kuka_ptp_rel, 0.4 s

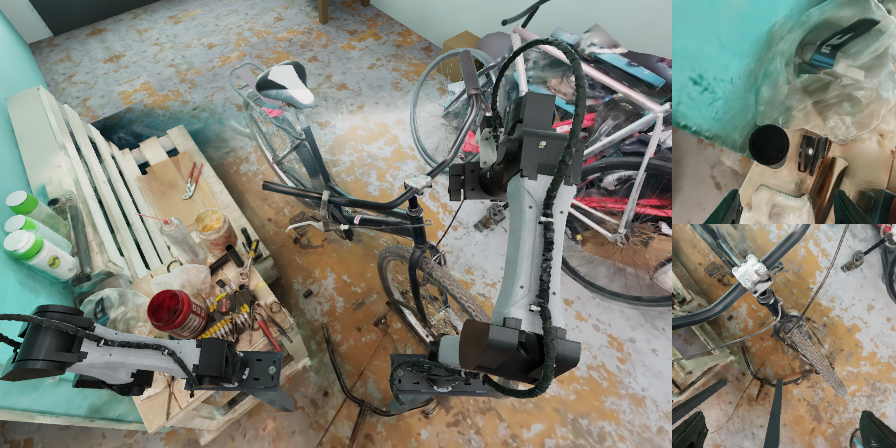R joints -12 78 99 -83 -6 -10, 283 -271 564, 47 0 -89, 0 -100 0, 93. L joints 95 130 24 59 21 20, 34 572 159, 31 67 -68, 91 -41 1, 58. Camera -139 -25 1111, 53 3 -85, 2 -100 -3

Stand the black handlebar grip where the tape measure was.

L: PTP_REL {A1 0.28, A2 0.20, A3 -0.02, A4 0.27, A5 0.56, A6 0.14}
L: GRIP(57.6)
